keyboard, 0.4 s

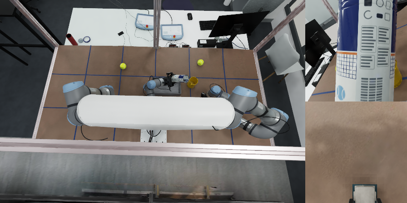R 546 1537 483, -1 100 -1, 63 0 -77, 37. L 229 1395 670, 80 43 42, 15 53 -83, 72. Camera 1581, 0 96 29, 100 0 0

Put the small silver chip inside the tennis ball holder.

R> a44 r86 w24 k11 q21 l1 x37 L> x40
